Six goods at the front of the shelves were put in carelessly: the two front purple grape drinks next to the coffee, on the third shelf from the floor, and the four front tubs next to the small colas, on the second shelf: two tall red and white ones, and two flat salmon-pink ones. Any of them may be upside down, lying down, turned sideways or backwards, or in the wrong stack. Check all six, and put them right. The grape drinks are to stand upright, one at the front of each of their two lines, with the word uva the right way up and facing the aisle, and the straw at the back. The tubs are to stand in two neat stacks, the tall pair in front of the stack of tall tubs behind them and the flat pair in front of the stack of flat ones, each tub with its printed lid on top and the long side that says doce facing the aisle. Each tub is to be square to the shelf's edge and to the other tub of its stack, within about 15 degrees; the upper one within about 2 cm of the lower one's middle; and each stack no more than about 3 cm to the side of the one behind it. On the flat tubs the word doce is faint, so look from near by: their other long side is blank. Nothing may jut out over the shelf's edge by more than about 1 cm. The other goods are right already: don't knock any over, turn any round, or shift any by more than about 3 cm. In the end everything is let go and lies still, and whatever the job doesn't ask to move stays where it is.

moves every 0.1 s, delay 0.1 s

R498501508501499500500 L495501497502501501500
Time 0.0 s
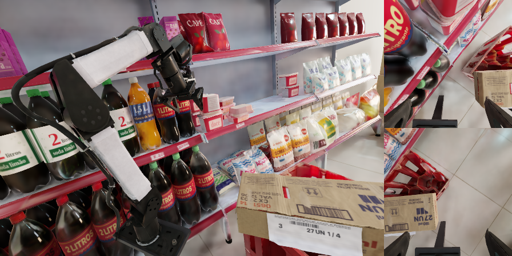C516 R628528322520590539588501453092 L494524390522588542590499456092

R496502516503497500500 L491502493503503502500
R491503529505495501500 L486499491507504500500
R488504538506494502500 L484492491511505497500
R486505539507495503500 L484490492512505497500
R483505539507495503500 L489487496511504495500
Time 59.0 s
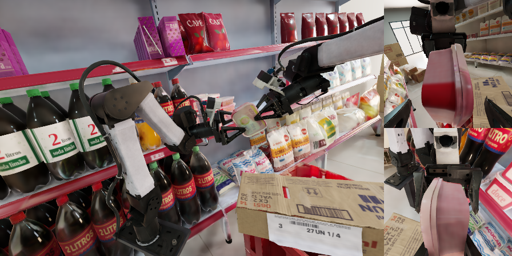C516 R545537377412543520511478597035 L537540378598491481484524404091

L501499503
L501499503500499500460
L500500502500499500460
L500500502500499500460
L500500501500499500460
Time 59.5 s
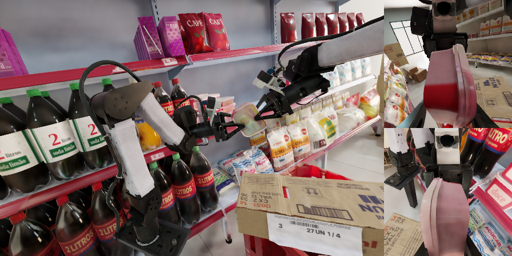C516 R545537377412543520511478597035 L537540379598491482484523404040

L500500501500500500469
R500499500500500500478 L499500500500500500477
R500499500500500500478 L499500500500500500477
R500499500500500500478 L499500500500500500477
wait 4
R500499500500500500531
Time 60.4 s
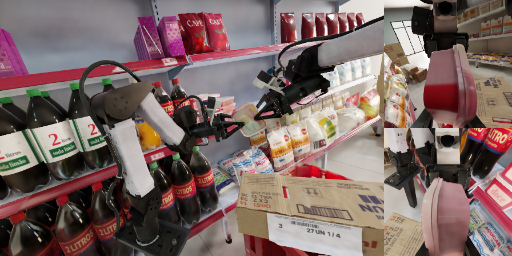C516 R545537377412542520511477597037 L537540379598491482485523404033

R500499500500500500531
R500499500500500500522
R502503501 L500498499
R502505502 L500498499
R502505502
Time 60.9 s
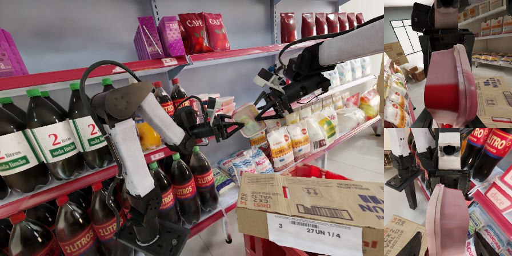C516 R545535376411541520511477597063 L537541379598492482485522404033

R507503501499501498530
R511501500499501498530
R522494500501501498514
R530490500503502499500
R534487503504507500500 L501501499498500500490
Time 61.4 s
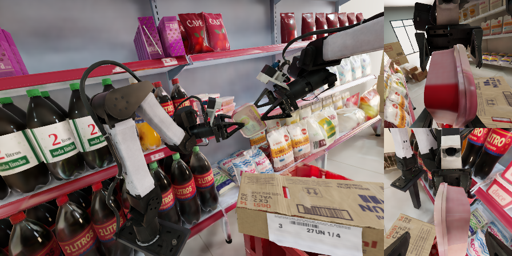C516 R550532374412542520513480597092 L537541379598492482485522404033

R533487502503511501500 L502503498494500501490
R530482497500515503500 L506508496487499503490
R528478490498519506500 L510513494480498505490
R527480487495521508500 L513518495475496506490
R527485485491522511500 L513520498472494508490
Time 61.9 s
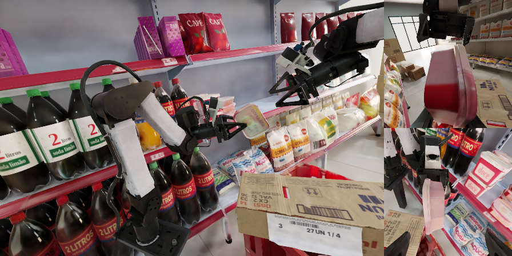C516 R565520373418535545535470589092 L540543376598493483483507402033

R525490485489522513500 L514521503470492508490
R524494485488521514500 L513520505470490507490
R519500487488517513500 L514519507471489507490
R515504491489514511500 L514521509471488507490
R510510497490509507500 L515519512471487506490
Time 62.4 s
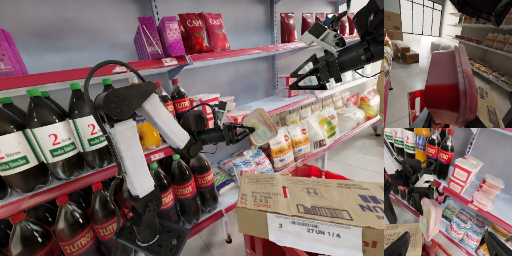C516 R572512367425526560556478580092 L546550376600499494494473404033

R507514502491506505500 L515517514472486505490
R505516504493504502500 L516514517473485504490
R505516504495504501500 L517510520475484503490
R505515505496503500500 L519504524476482501490
R505514504496503500500 L521498526478481498490
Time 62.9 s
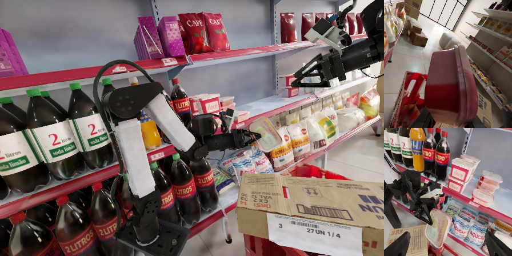C516 R572513366425526561559483579092 L551558379599509509512446417033

R504510504497502500500 L521493529480479496490
R503509503 L520494530480479496490
R502506503 L519493532481478495490
R501504502 L519490534482477494490
R501503502 L518487535484476492490
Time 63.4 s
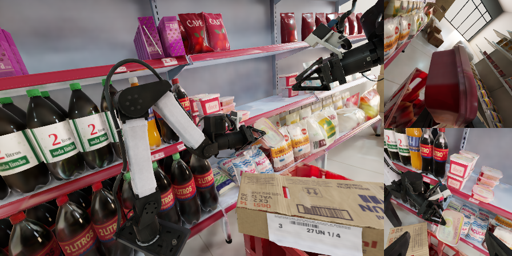C516 R573515367427527562561485578092 L558560388594515531531429437033

R500503502 L517485535485475491490
R500502502 L515484535486474490490
R500503502 L513483535487474489490
R500502501 L511480535489473488490
L510479535490473487490
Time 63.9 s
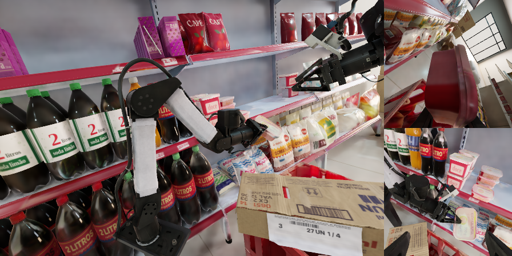C516 R573516367427528562561486578092 L564559399582516555542418462033

L508477534491473486490
L506476532492473485490
L503476531493473484490
L502475529494473484490
L499475527495473483490
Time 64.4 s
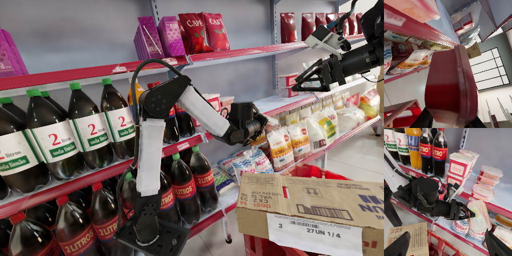C516 R573516367427528562561486578092 L568553411563513577540410483033

L498475526496473483490
L496474523497473483490
L494475521498473483490
L492475518499473482490
L491476516499473482490
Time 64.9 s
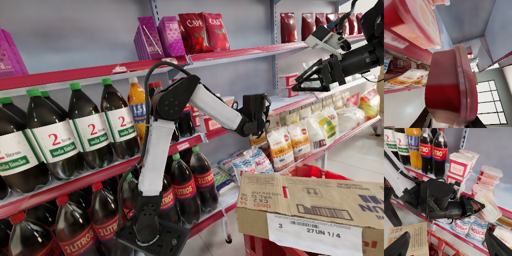C516 R573516367427528562561486578092 L568546420538507592527404497033

L489478514499474482490
L488478512500474482490
L485481512501475483490
L484485514501477485490
L484493515501481490490
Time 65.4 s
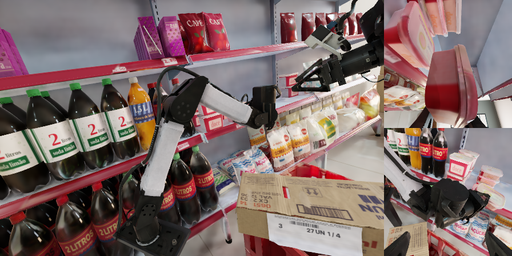C516 R573516367427528562561486578092 L565539426508502600508400502033

L485497517501486493490
L487500516501490496490
L488500517501492497490
L491498515501493497490
L495496510501495497490
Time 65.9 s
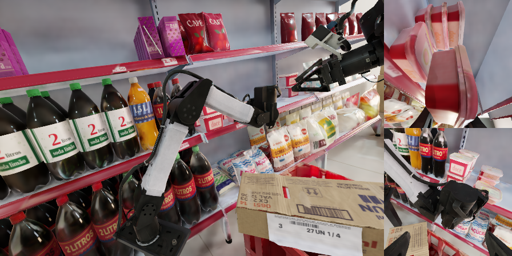C516 R573516367427528562561486578092 L561541431498502600506400502033

L496495509501496496490
L496496509501497497490
L495497512501496497490
L495499512501496498490
L496498509501497498490
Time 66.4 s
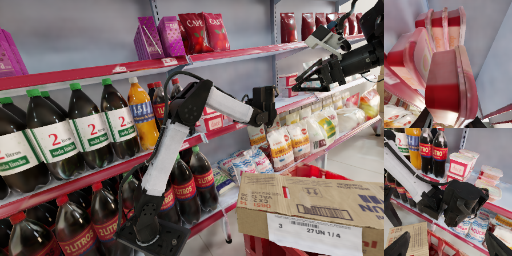C516 R573516367427528562561486578092 L560541433496502600505400502033

L498496506501498498490
L499495504501498497490
L499495504501498497490
L499495504501498497490
L499495504501498498490
L499496503
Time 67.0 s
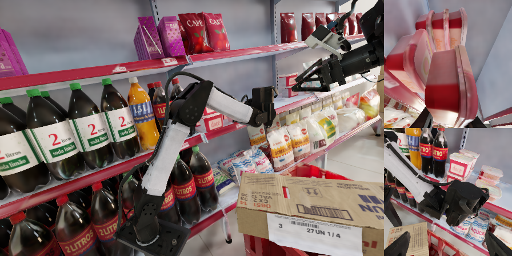C516 R573516367426527562561486578092 L560541434495501600504400501033

L499498502
hold
hold
hold
hold
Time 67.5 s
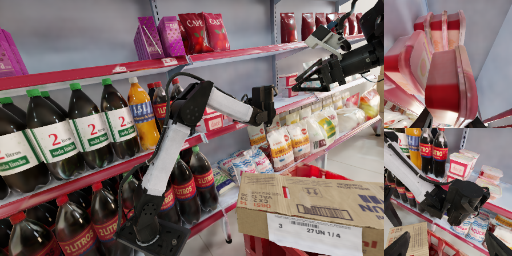C516 R573516367426527562560485578092 L560540435493501600503400501033

L500501502
L500503504500499500490
L501506508
L501509511500498500490
L501507508
L500508505
L500507502
